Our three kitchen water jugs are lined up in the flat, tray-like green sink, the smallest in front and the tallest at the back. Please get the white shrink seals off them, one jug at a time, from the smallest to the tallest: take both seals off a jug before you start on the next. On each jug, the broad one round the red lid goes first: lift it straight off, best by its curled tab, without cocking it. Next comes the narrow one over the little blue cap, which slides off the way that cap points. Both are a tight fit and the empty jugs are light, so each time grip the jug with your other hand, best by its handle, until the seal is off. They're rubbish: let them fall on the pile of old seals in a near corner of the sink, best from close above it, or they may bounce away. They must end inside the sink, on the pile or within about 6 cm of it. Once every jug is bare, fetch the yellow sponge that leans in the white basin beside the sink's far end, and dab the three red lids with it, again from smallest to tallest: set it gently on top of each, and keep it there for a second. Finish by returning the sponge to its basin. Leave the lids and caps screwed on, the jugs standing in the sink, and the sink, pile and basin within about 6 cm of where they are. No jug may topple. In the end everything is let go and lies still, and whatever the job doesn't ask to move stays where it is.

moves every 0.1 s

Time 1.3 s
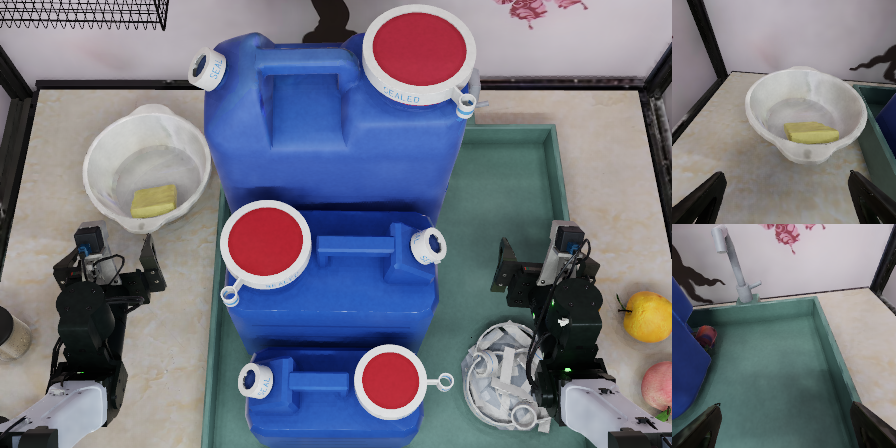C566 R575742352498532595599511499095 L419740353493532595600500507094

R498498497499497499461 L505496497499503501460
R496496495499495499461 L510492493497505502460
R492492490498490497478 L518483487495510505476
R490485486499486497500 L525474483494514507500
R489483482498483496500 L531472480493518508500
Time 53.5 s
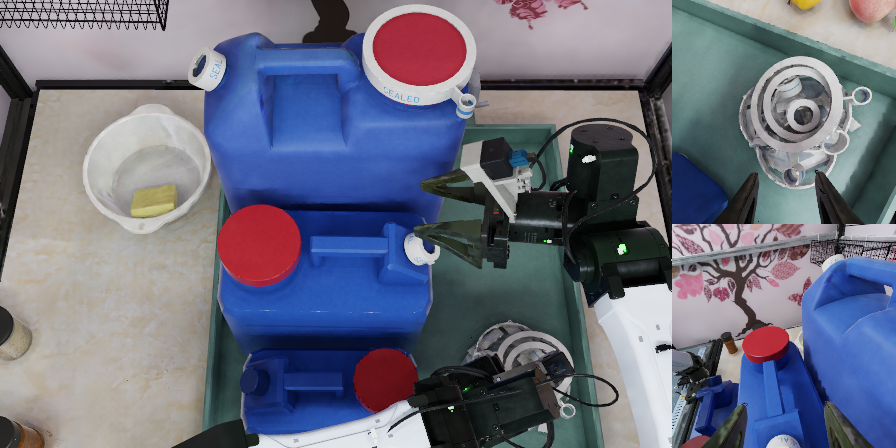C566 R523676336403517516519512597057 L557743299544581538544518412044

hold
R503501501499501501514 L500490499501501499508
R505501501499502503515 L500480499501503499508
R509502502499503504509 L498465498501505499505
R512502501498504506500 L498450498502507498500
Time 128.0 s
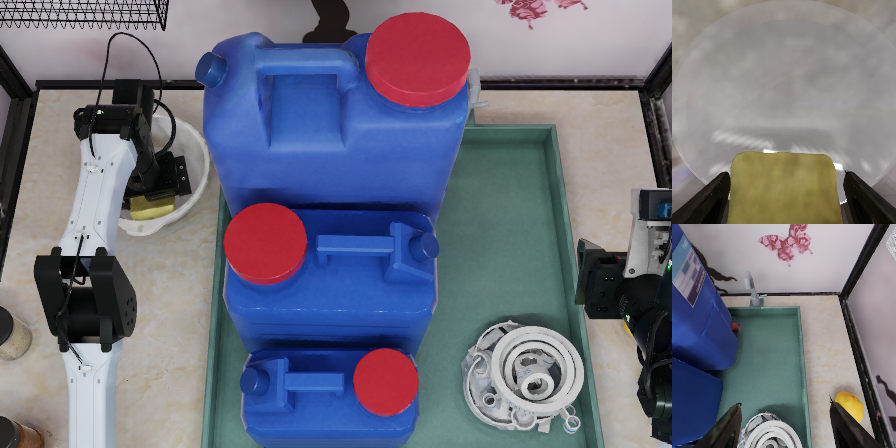C566 R579686329498556583600502501065 L425767382500600506598499519087

L500493501
L500494501
L500496501
L500498500
hold
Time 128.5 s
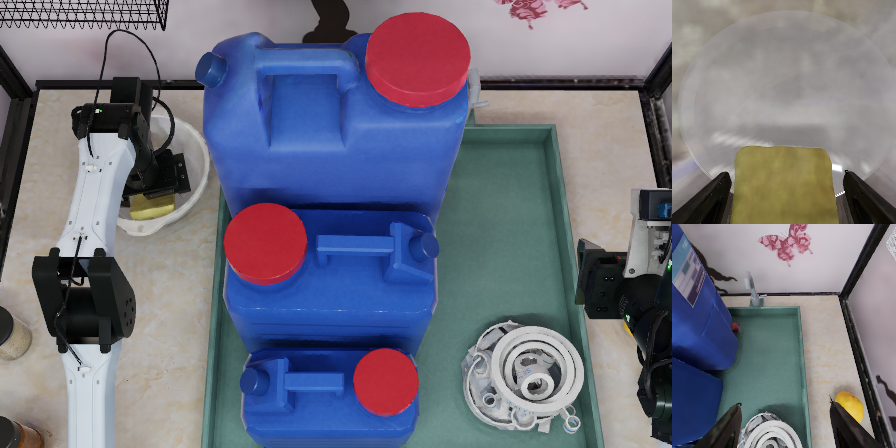C566 R579686329498556583600502501065 L425765382500600507598499519087

hold
L500500500500501500495
L500500500500501500495
L500500500500500500494
L500500500500500500494
L500500500500500500494
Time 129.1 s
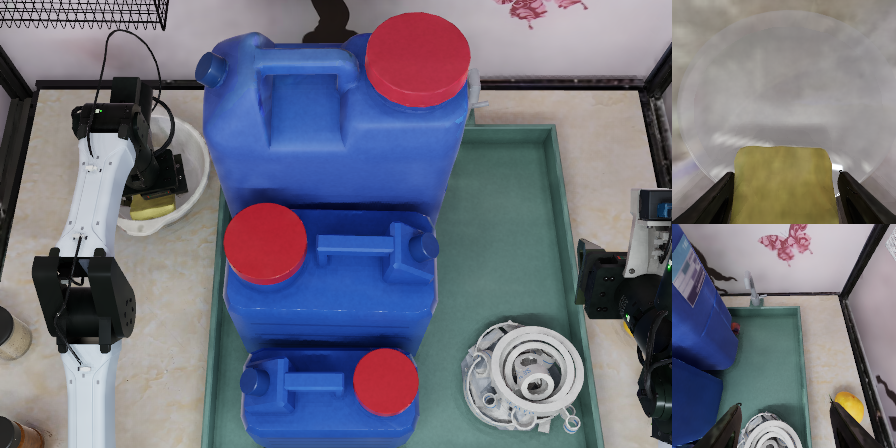C566 R579686329498556583600502501065 L425765382500600507598499518079

L500500500500500500494
L500500500500500500494
L500500500500500500494
L500500500500500500494
L500500500500500500494
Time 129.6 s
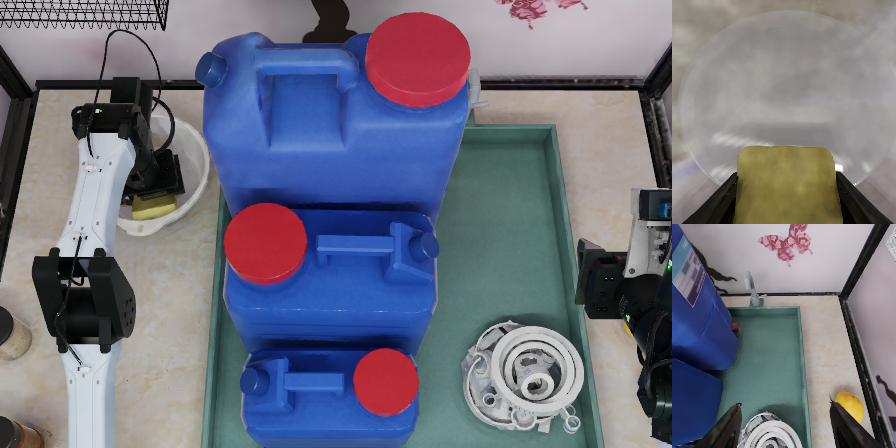C566 R579686329498556583600502501065 L425765382500600507598499518069

L500500500500500500494
L500500500500500500494
L500500500500500500494
L500500500500500500494
L500500500500500500495
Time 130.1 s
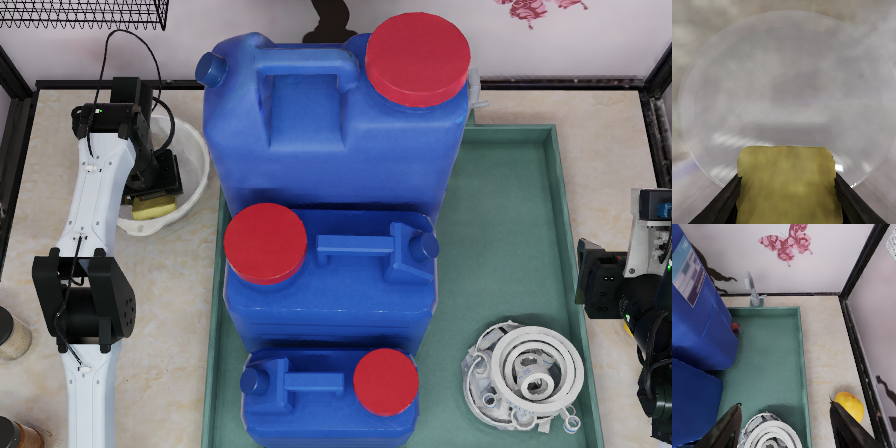C566 R579686329498556583600502501065 L425765382500600507598499518063

L500500500500500500495
L500496500501500500507
L500492501
L500484502504500501500
L499476503505500501500
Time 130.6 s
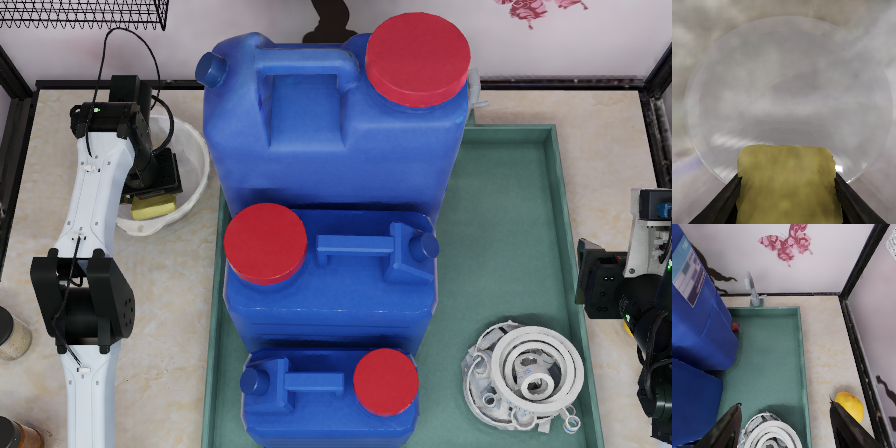C566 R579686329498556583600502501065 L425763382500600509598498518063

L499466503508500502500
L498459505510500502500
L498457505511500503500
L498457507512500503500
L498475506508500503500
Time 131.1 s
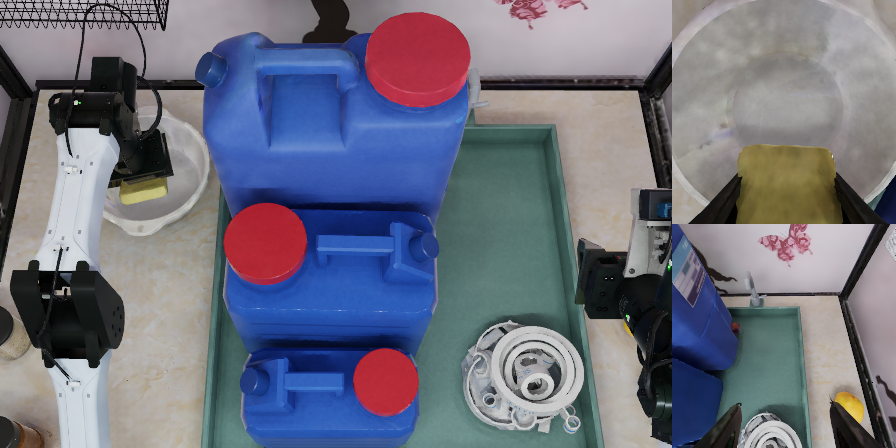C566 R579686329498556583600502501065 L425745383499598522598497518063

L499491504504500503500
L499503503
L499508502
L499507503
L499506503
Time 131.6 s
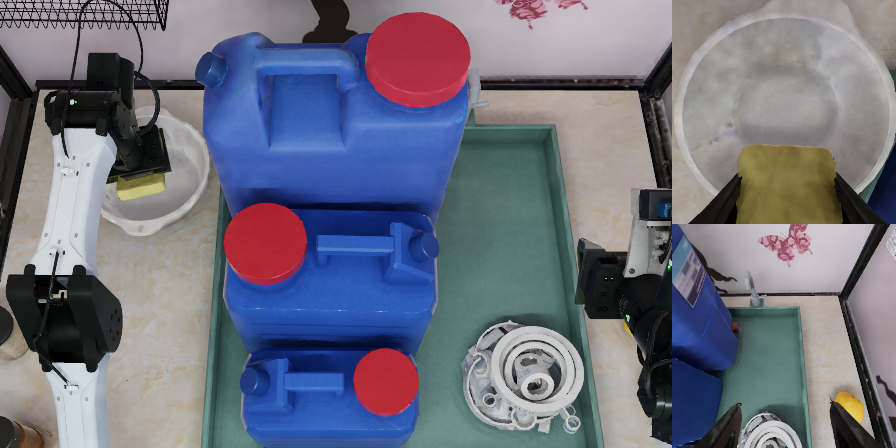C566 R579686329498556583600502501065 L424743384498597524598497518063

L500506503
L500506502
L500506502
L499506501
L500506501
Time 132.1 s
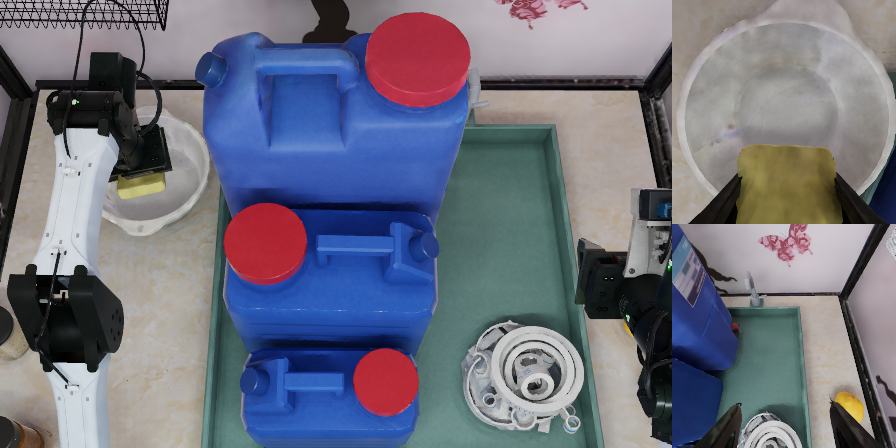C566 R579686329498556583600502501065 L424743384497597525598499518063

L500506501
L500506500
L500505500
L500501501
hold
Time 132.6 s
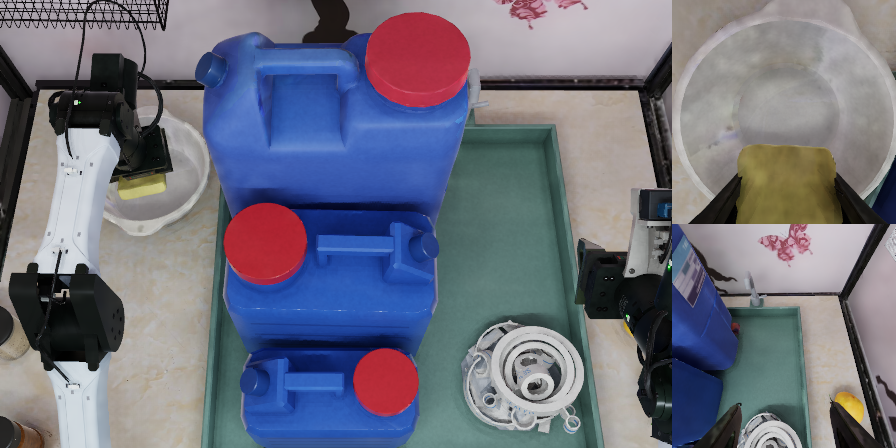C566 R579686329498556583600502501065 L424744384497597524598499518063

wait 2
L500498499
L500498499
L503489495501501499500
L506479491501503499500
L511462482503507498500
L516445474505510498500
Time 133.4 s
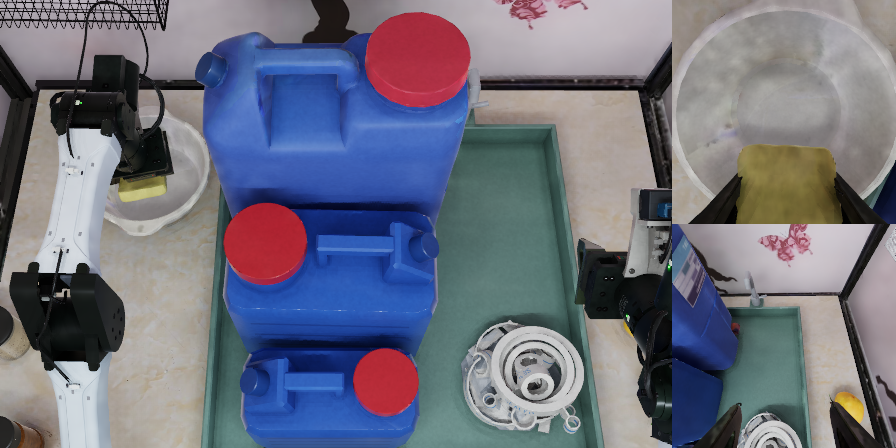C566 R579686329498556583600502501065 L425744382497597523599499516063

L521427466508513497500
L524417464511515497500
L525421460511516496500
L525430457509517497500
L525438454508517497500
